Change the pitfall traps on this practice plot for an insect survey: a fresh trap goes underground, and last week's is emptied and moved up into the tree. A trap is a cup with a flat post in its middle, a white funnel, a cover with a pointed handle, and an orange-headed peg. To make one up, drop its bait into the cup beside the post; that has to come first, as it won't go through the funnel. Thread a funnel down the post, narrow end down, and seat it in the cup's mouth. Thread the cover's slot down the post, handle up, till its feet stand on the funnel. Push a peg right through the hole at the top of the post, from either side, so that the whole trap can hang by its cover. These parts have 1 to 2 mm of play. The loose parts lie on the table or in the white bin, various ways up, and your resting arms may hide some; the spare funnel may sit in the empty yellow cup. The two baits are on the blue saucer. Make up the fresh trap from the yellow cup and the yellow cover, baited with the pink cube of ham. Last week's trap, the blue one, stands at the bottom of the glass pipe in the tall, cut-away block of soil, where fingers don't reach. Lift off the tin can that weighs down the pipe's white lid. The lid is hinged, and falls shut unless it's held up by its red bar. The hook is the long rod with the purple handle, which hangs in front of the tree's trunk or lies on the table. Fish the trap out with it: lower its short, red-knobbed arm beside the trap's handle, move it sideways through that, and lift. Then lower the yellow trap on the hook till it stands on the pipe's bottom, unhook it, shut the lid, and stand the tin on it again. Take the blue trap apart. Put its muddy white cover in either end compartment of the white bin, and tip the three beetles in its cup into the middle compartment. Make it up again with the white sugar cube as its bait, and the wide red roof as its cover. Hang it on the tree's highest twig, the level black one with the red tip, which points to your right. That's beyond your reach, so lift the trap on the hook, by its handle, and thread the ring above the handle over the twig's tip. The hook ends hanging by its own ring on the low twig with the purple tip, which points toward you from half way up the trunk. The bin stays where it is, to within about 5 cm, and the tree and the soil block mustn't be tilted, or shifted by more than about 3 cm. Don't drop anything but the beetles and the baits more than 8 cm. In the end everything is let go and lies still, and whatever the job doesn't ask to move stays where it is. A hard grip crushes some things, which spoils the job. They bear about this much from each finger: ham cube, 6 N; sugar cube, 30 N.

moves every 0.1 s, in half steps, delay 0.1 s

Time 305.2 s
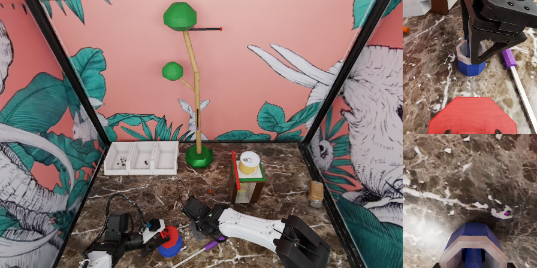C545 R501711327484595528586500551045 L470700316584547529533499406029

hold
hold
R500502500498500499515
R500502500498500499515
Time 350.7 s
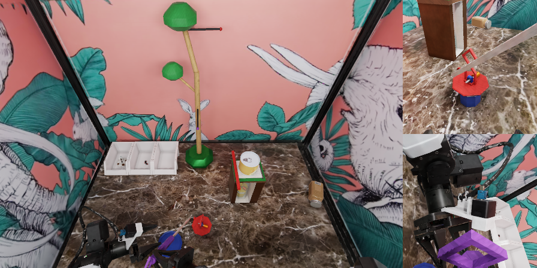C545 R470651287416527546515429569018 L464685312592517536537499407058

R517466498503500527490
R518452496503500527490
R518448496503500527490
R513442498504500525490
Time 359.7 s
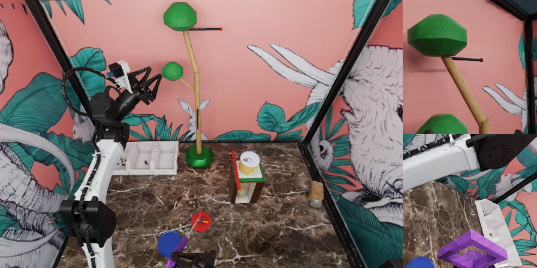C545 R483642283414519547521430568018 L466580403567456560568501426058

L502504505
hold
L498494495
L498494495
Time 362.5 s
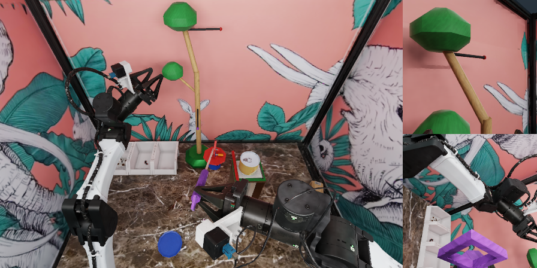C545 R500595304410511542510412546018 L466581404566456561568499427058

R522448531527476490490
R524448534530474492490
R525466544531474490490
R527478550532474488490
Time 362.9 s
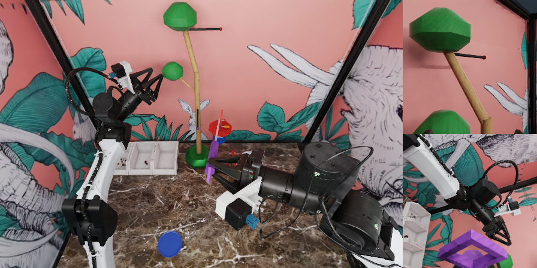C545 R507582312408506539508406533018 L466581404566456561568499427058

R528494560534476489490
R529500567537476491490
R530506572539478492490
R530502577544480495490
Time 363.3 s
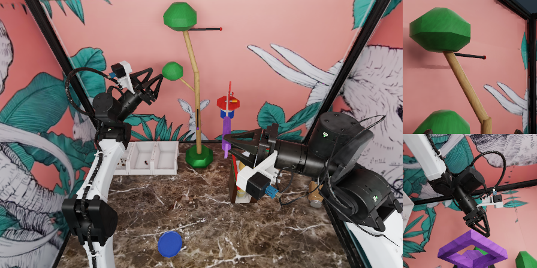C545 R516579325407505536502402518018 L466581404566456561568499427058

R530502577549482498490
R530504577551482499490
R528518580549484498490
R526532588546486496490
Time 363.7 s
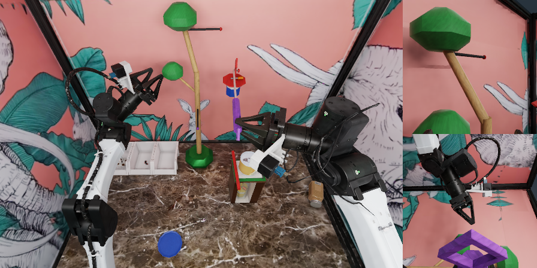C545 R523579338406499533501400499018 L466581404566456561568499427058

R526542593543488497490
R526546595541490496490
R529546595541492496490
R527546594541492496490
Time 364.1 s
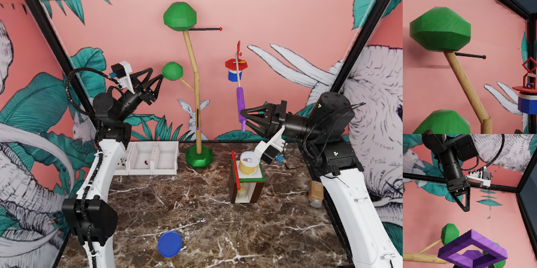C545 R528584350405495530500401483018 L466581404566457561568499427058

R527550594540492495490
R527552594540494495490
R530556597535496495490
R530552597532498495490
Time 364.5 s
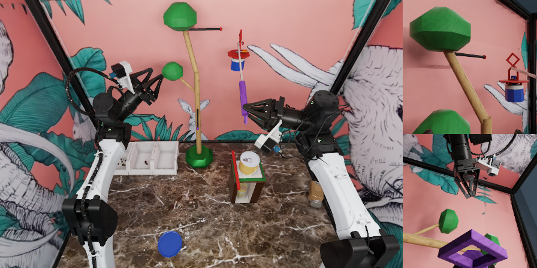C545 R533592368404492526499406465018 L466581404566457561568499427058

R521540585530498496490
R510534572527500497490
R490522545519500499490
R478516527512502500490
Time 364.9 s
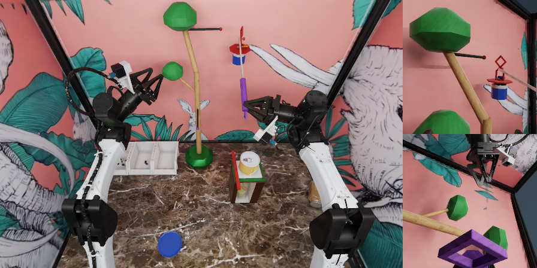C545 R536598380403491524498410456018 L466581404566456561568499427058

R472510514507502499490
R468508512
R471510515
R475516520
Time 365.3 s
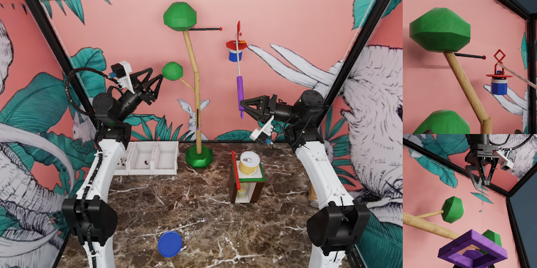C545 R533598381403490522498414449018 L466581404566456561568499427058

R479520525495506502490
R481522526493506501490
R479524525493506501490
R479524525493504501490
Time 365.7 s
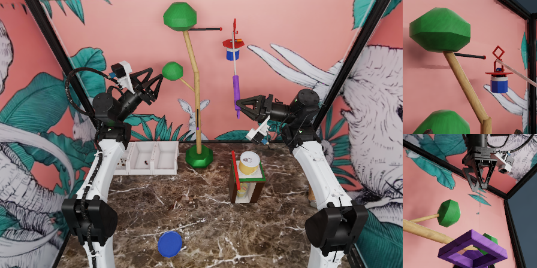C545 R530597380403489522498415448018 L466581404566456561568499427058

R483526525493504501490
R490524526493504501490
R494526527493506501490
R494524527493506501490
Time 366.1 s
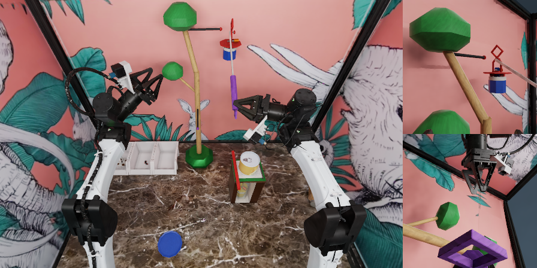C545 R528597380403489522498415448018 L466581404566456561568499427058

R495526525493506501490
R495526525493504501490
R494524522493504501490
R497520517493502501490
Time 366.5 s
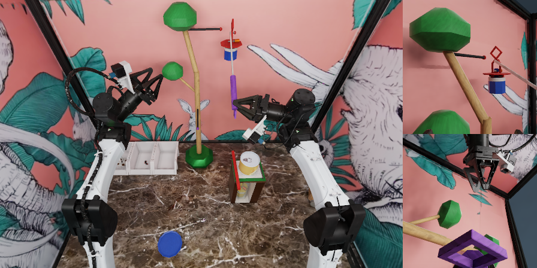C545 R528598382403489523497414449018 L466581404566456561568499427058

R498512508
R499504502
hold
hold
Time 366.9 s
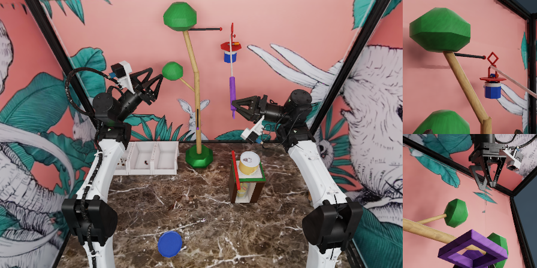C545 R527600384404489525497413451018 L466581404566456561568499427058

hold
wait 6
R496498500
R490496501
R486492501
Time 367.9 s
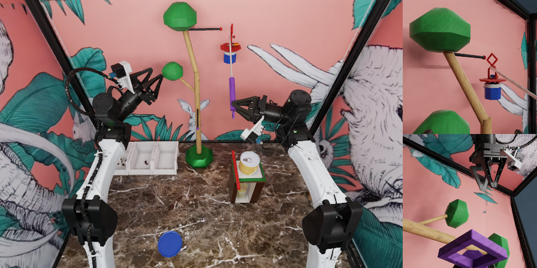C545 R527600384404490525497413451018 L466581404566456561568499427058

R483488502
R486488504
R489488503
R493490505
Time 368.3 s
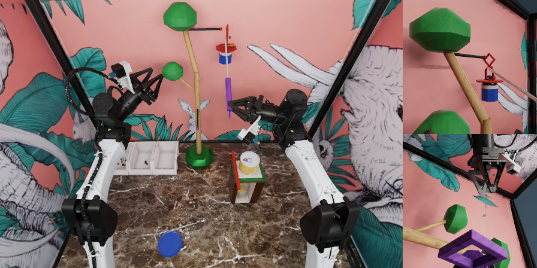C545 R524600383403490523498412452018 L466581404566456561568499427058

R493490505
R493490505
R493492505
R494492503
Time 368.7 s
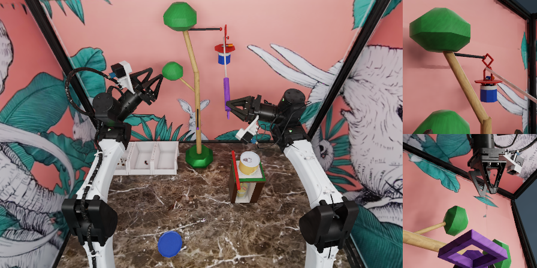C545 R523600383403490523498412453018 L466581404566456561568499427058

R494490503
R495490504
R498490503
R501490503
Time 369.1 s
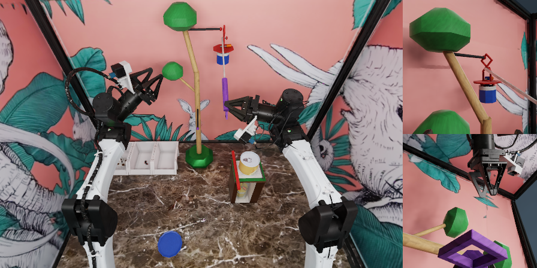C545 R521600383403490523498412453018 L466581404566456561568499427058

R502490504
R502490504
R502490504
R501492503
R502496501
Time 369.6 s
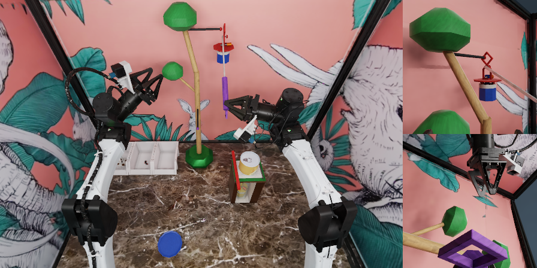C545 R521599383403490524498412452018 L466581404566456561568499427058

hold
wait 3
R499500502
R496502502
R495502504
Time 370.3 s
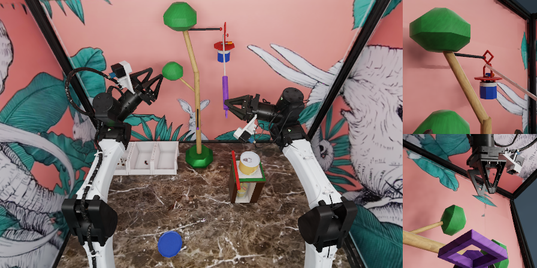C545 R521599383404490524497413451018 L466581404566456561568499427058

R495502502
R493500501
R489500499
R488498498
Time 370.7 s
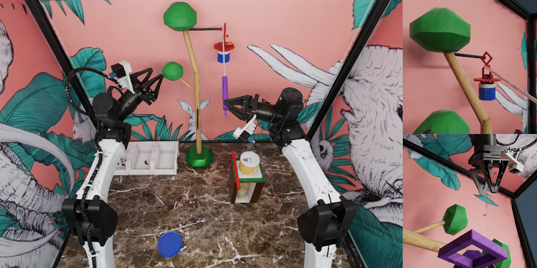C545 R521599384404490525497413451018 L466581404566456561568499427058

R488498498
R488498498
R489498499
R489498499
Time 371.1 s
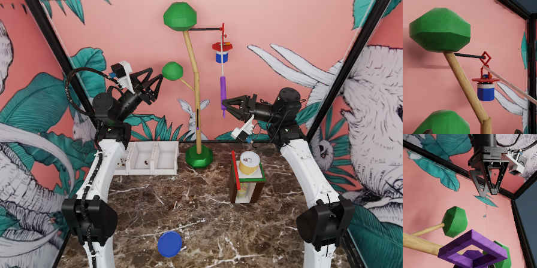C545 R520600384404490524497413451018 L466581404566456561568499427058

R489498499
R488498498
R488498498
R488498498
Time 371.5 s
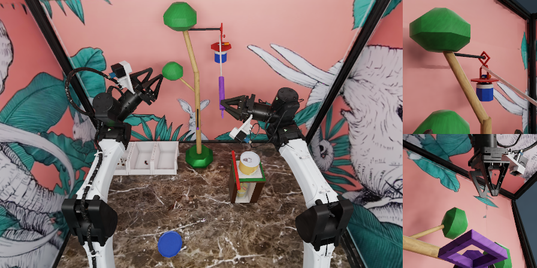C545 R518600384404490524497413451018 L466581404566456561568499427058

R488498498
R492498498
R495498497
R497498498
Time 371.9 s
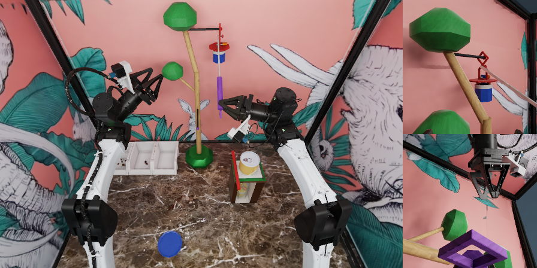C545 R517600384404490524497413451018 L466581404566456561568499427058

R497496498
R497496498
R498496496
hold
hold
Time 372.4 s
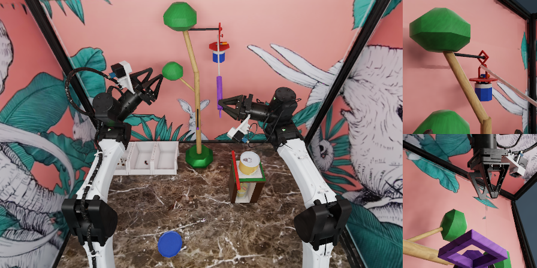C545 R517599384404490524497413451018 L466581404566456561568499427058

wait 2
R496500500
R491502500
R487500499
R484500500
R482502504
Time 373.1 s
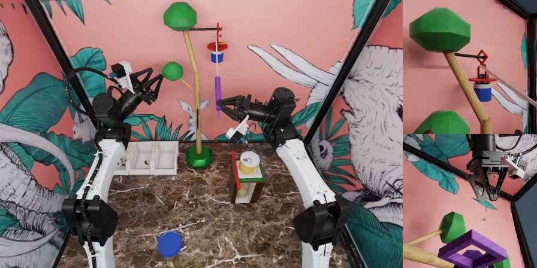C545 R515599384403490524497413451018 L466581404566456561568499427058

R482504504
R485508505
R488510505502502501490
R493514505
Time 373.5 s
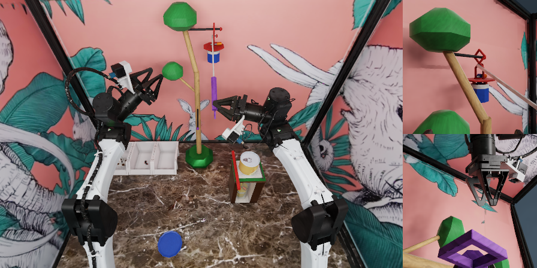C545 R512599383403490523498413451018 L466581404566456561568499427058

R497520505
R500522504
R502516501
R502510497
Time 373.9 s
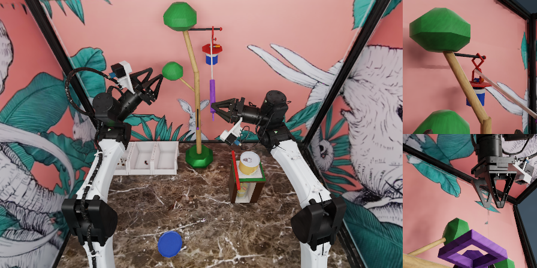C545 R511603384403490524497413450018 L466581404566456561568499427058

R503512495497500501490
R502506492
R503500490
R504494489
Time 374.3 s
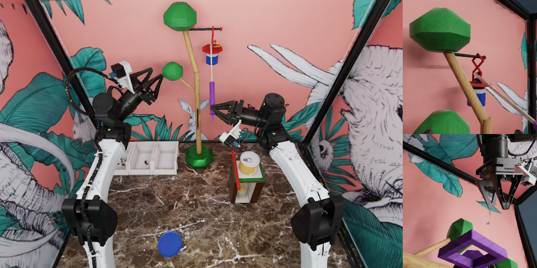C545 R511605385403490524497414450018 L466581404566456561568499427058

R504494489
R504494489
R504494489
R504492489
